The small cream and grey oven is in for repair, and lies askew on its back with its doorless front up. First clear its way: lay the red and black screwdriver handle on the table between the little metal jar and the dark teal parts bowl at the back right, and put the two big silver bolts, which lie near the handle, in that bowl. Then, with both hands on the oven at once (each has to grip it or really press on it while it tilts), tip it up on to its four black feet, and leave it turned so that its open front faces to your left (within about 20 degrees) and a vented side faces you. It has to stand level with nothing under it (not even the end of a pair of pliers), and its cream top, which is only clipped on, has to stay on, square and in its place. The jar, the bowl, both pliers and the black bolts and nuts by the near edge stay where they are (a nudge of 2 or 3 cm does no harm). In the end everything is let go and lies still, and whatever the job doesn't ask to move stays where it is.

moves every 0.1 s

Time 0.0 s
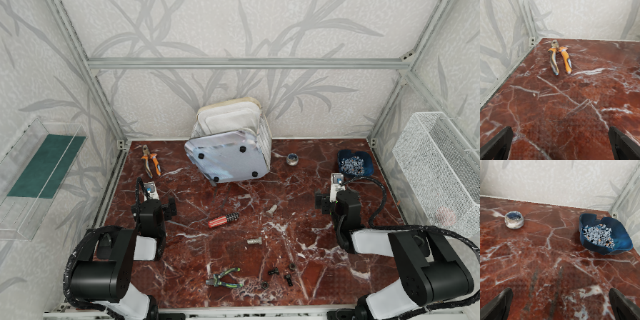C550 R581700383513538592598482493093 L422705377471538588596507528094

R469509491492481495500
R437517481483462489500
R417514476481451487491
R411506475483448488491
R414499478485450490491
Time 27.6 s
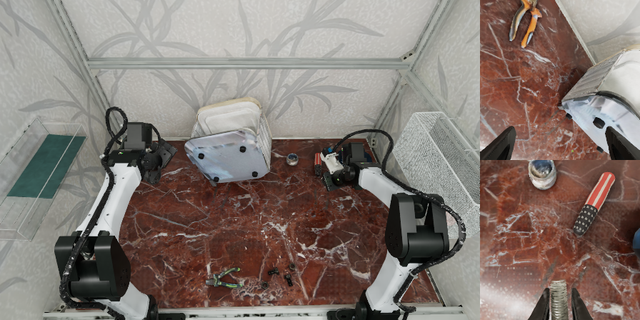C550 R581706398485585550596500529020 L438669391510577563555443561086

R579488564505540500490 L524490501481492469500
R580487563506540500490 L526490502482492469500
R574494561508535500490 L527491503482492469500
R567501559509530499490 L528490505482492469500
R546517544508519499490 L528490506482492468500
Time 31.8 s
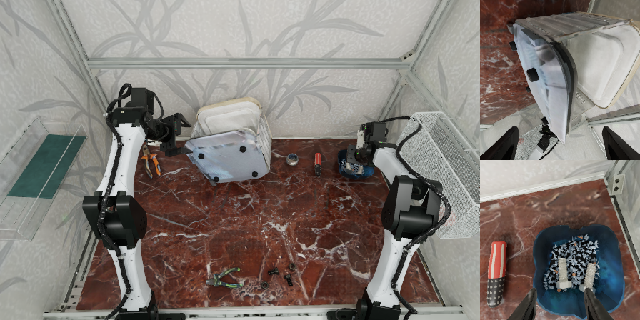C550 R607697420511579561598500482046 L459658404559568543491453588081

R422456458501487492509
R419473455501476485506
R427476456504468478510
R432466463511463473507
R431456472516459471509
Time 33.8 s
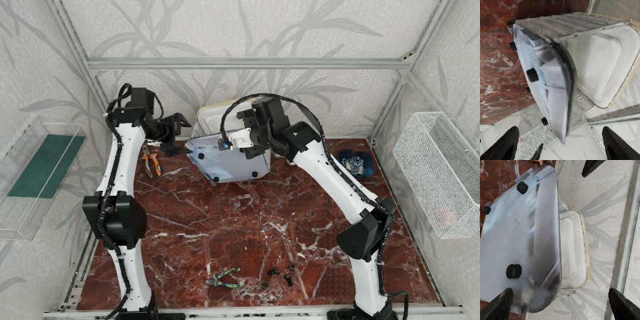C550 R499645399454557568479418554092 L458658404559569543491453588081

R496511495498496497500
R495508496498497498500
R495507497499498498500
R496507497
R497505498
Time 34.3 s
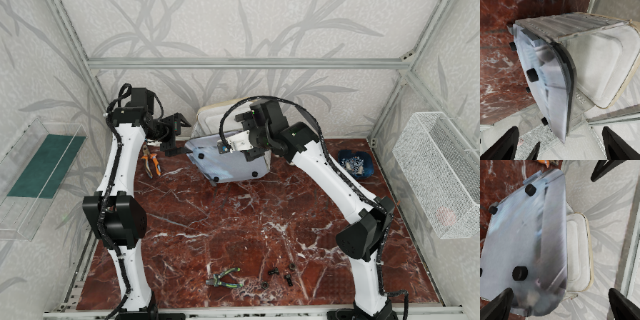C550 R498647398453559566476419554092 L458658404559569543491453588081

R499503499
R501502500
R501502501
hold
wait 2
R492513512499500500500 L509510506
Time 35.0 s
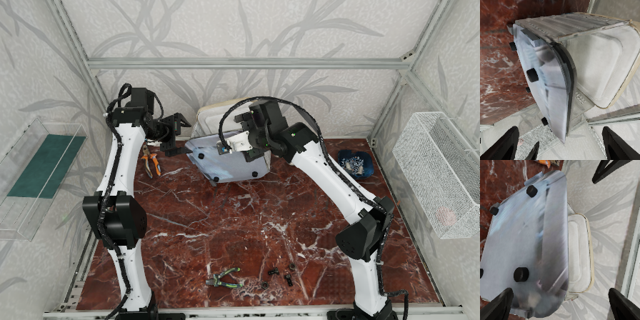C550 R497647398454559566476420554092 L458658404559569543491453588081

R484525523498500500500 L518521512499501500500
R480534526496501501500 L524528514497501500500
R482533524496502502500 L527528515497502500500
R488521516497502503500 L524526513496502500500
R490506513499503505500 L518523511496501500500
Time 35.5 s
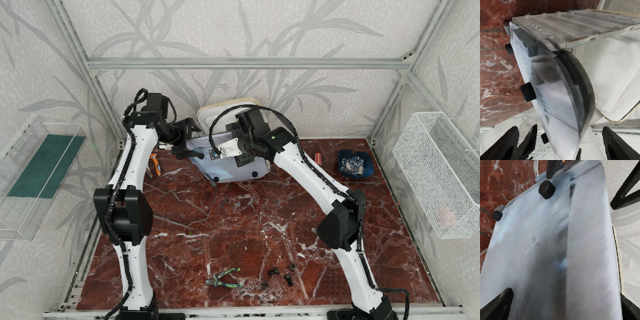C550 R491665405456565562473425560092 L465668408559571539493457590081

R494494509500502506500 L512515508497500500495
R496493506500502505500 L509506506500500500495
R498493504500501504495 L507499504501500500494
R499494504500501503495 L507498504502500500494
R500493502500501503495 L505497502501501500494
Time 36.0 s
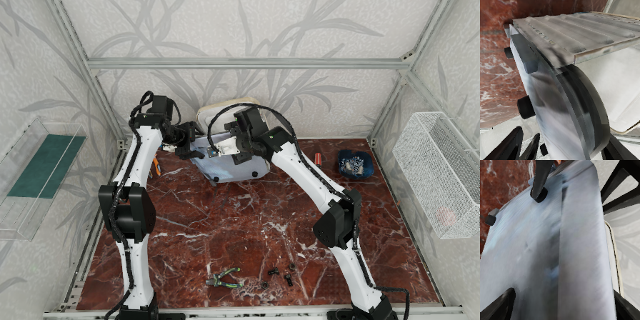C550 R489664407455564562475424560087 L467671409559571538492459591072

R501494501 L504496500501501500494
R501494501 L504496500501501500494
R502494501 L504497500500501500494
R502494501 L504497500500501500494
R502494501 L504496500500501500495
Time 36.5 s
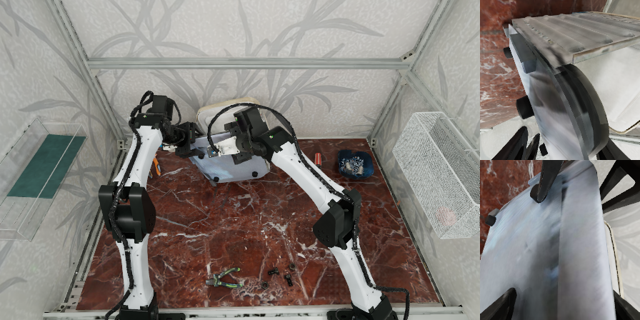C550 R489664407455564562475424560086 L467671410559571538492458591062

R502494501 L504497500
R501494501 L504498499
R500495500 L503501498
R500495500 L502502498
R500495500
